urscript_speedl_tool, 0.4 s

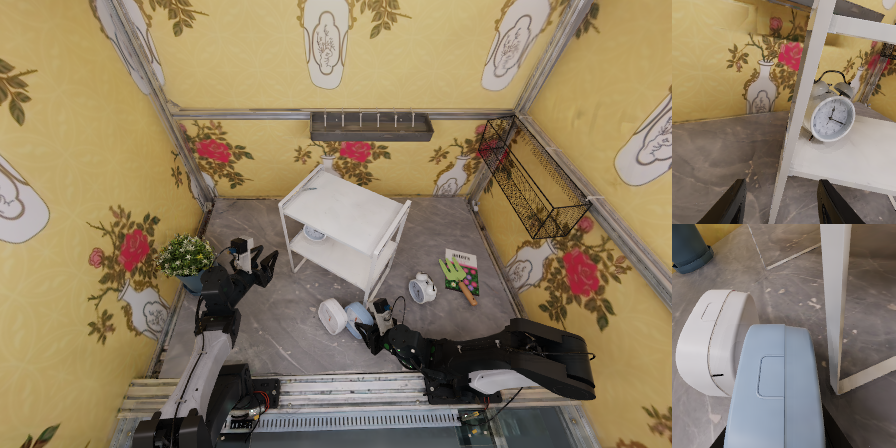R 91 834 304, -66 44 61, 75 27 61, 39. L -188 661 441, 44 10 89, 89 -15 -42, 50. Camera 894, 1 77 64, 100 -1 0

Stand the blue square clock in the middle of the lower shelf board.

speedl(in_tool([0.014, -0.010, -0.084, -0.01, 0.01, 0.01]), a=5) # right
rq_move(255) # right
speedl(in_tool([0.000, 0.000, 0.000, 0.00, 0.00, 0.01]), a=5) # left
rq_move(116) # left
